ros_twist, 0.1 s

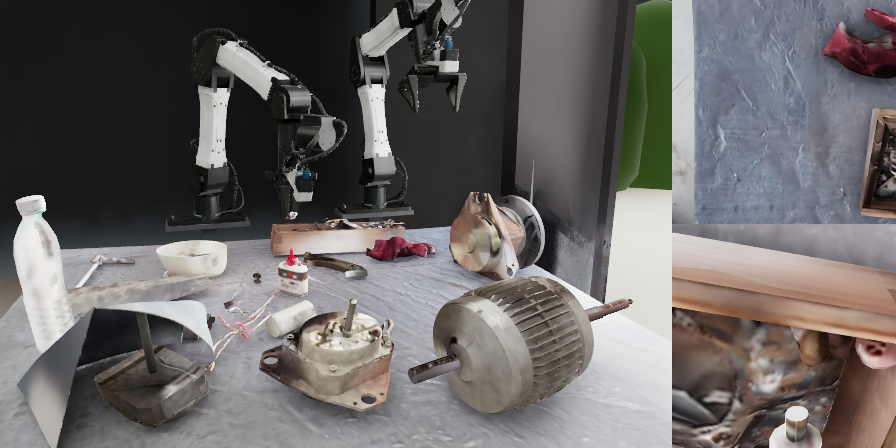R 254 -59 88, 4 -5 -100, 10 -99 5, 18. L 272 272 310, 44 -1 -90, -1 -100 1, 94. Camera 1408 -282 369, -93 26 -26, 27 96 0

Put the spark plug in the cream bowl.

right_twist: {linear: {x: 0.006, y: 0.000, z: 0.010}, angular: {x: 0.04, y: -0.05, z: 0.00}}
right_gripper: {position: 0.000}
left_twist: {linear: {x: 0.000, y: 0.000, z: 0.000}, angular: {x: 0.00, y: 0.00, z: 0.00}}
left_gripper: {position: 0.094}
